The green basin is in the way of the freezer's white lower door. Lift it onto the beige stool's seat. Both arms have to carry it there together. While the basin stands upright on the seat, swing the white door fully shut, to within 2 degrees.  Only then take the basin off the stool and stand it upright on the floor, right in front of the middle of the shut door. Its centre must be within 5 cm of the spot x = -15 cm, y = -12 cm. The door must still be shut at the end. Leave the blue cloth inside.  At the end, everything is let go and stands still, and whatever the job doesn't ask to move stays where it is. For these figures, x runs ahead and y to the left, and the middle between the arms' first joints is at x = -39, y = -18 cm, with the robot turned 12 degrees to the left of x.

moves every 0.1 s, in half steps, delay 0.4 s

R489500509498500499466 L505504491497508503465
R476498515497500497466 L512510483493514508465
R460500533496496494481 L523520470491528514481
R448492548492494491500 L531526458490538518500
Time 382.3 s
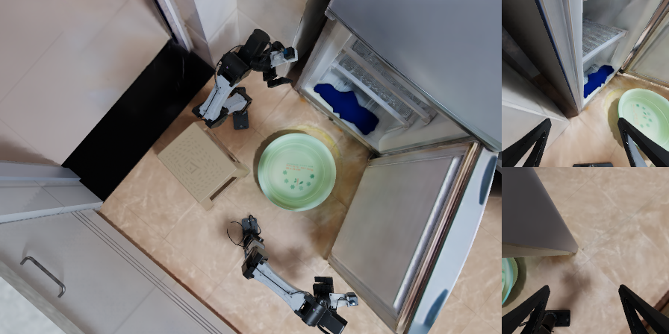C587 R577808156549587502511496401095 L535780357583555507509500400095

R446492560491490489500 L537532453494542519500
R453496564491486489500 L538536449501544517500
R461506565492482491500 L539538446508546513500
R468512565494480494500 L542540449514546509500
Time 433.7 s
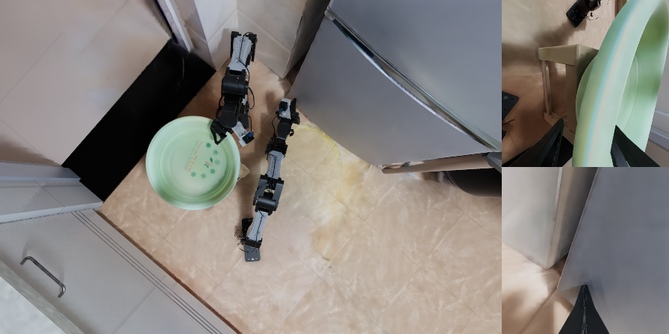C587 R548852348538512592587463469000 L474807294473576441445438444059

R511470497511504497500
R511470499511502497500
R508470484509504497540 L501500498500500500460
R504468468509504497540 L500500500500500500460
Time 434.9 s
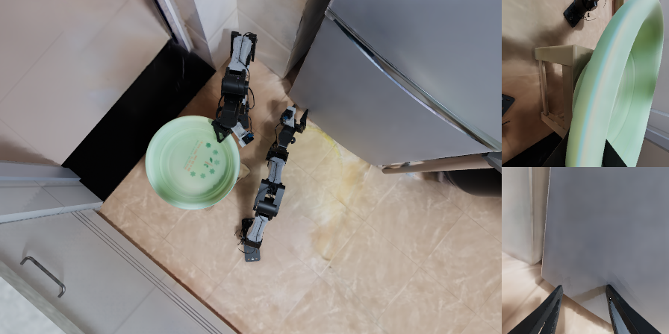C587 R556849336549509587583464457060 L473806294471575440446436445020

R532514418477506511500 L503506505
R529514419477506513500 L503504505
R527512418478506514500 L503504505
R525514418478506514500 L503504505
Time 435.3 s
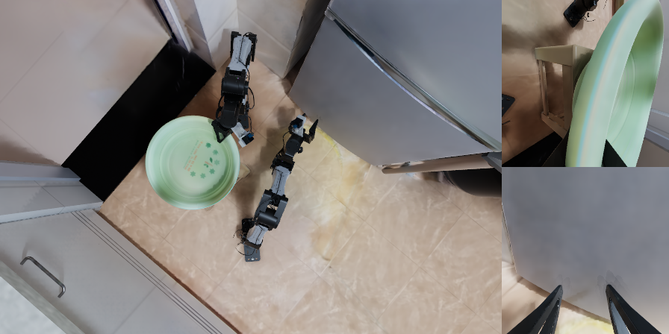C587 R564843326555510583580464451060 L473806294471575440446436445020

R522520415478506516500 L503506505
R520524416478506516500 L503506505
R518524415479506518500 L503506505
R516524415481504519500 L503506505
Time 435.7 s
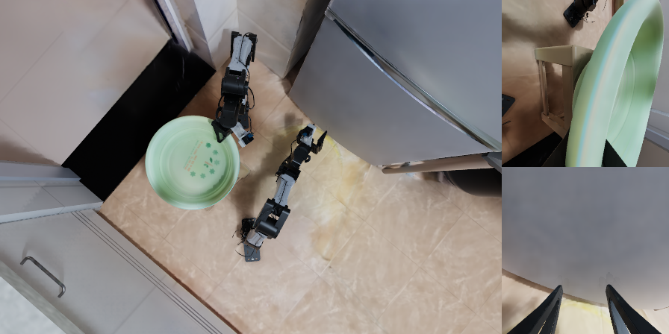C587 R575842313563519576576464446060 L473806293472575440446436446020

R515524412480506521500 L503506505
R512526413480506521500 L503506505
R510528415482506521500 L503506503
R506530413482506521500 L503506503
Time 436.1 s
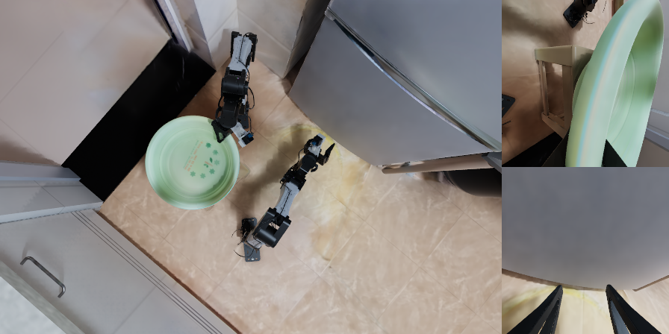C587 R583842300569526568572464441060 L473806293472575440446436446020

R504532411482506523500 L503488505
R502530412484506524500 L503472505
R500528411484506524500 L516458497503498499490
R496530412485506525500 L528450484501494503490
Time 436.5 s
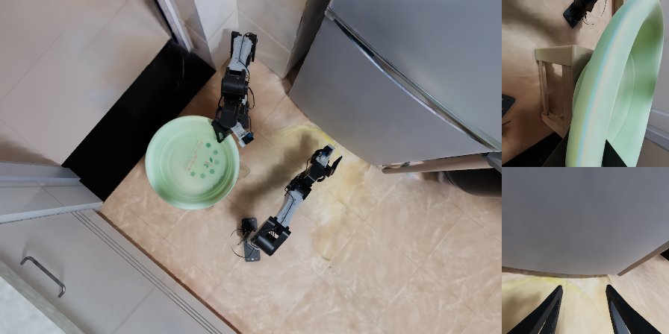C587 R590841289573531560568464436060 L473806293472575440446436446020

R494532411485508527500 L543456472499490508490
R492532411487508527500 L552462465494488511490
R489530412489508528500 L561468455490482511490
R487526411489508528500 L568470449486478510490
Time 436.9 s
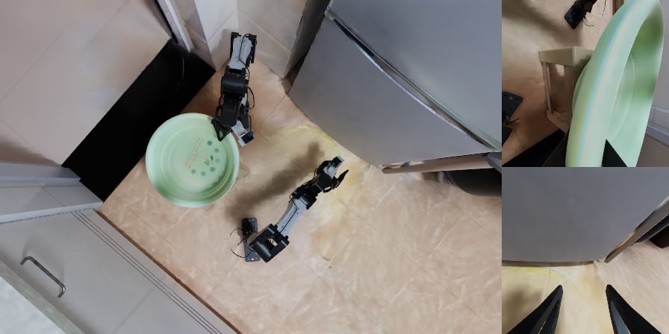C587 R598841273577539550562465430060 L474803295474578443441440446020

R485524413491510528500 L577470446484468509490
R484520415491510527500 L586470444483460507490
R484516417494510525500 L591468448481448506490
R485508417496510526500 L596466454482438504490
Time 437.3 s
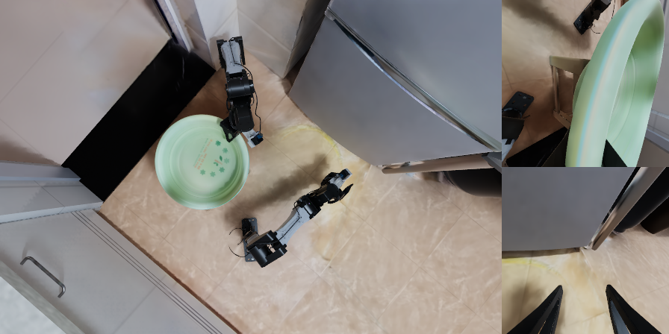C587 R603842259579547539557466425060 L483801294476581446443444440020

R485502419498512525500 L596466458480432504490
R484496421499512523500 L600464460480426502490
R482498422501512523500 L603462463479422499490
R480498422501512523500 L604460465477420499490
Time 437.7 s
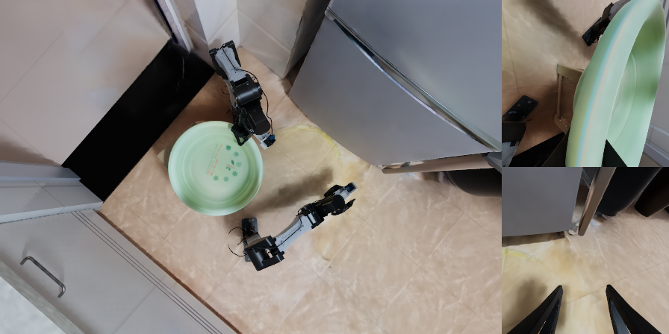C587 R606844246579554529551468421060 L493801291481582445450444434020

R478498421503514524500 L609458471476418496490
R475496422503514524500 L612456474473416493490
R475496424504514525500 L617458478473418491490
R472494425505514523500 L621460484472418489490
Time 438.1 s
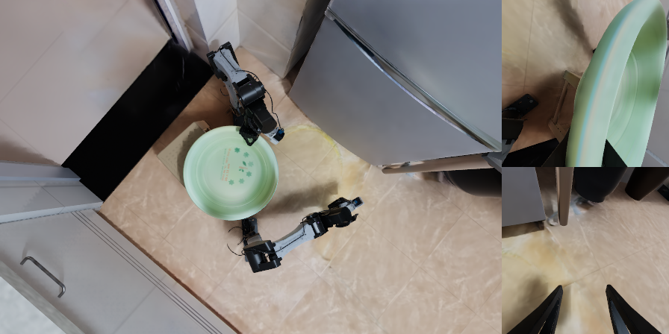C587 R609843231578560518543470415060 L501802292492583445466446423020

R472494427507514523500 L625470487470424490490
R469496429507514523500 L624480489466428487490
R469496429508514522500 L620492487467438485490
R468498430509514522500 L615500490468444481490
